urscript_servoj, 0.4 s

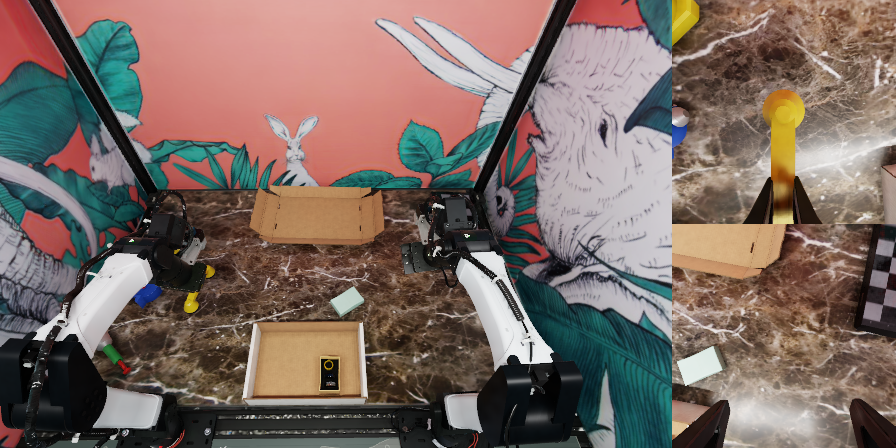R joints 4 77 71 -53 -3 -5, 330 -270 193, 49 9 -87, 17 -98 0, 84. L joints -3 81 64 -55 1 5, 302 281 126, 29 -4 -95, -16 -99 -1, 15. Camera -126 -58 870, 64 -1 -77, -1 -100 0
servoj([0.0726, 1.3370, 1.2326, -0.9290, -0.0566, -0.0818]) # right
rq_move(34) # right
servoj([-0.0598, 1.4117, 1.1163, -0.9650, 0.0174, 0.0934]) # left
rq_move(214) # left

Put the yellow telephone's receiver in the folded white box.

rq_move(36) # right
servoj([-0.2240, 1.2548, 1.0197, -1.0000, 0.0623, 0.1814]) # left
rq_move(255) # left
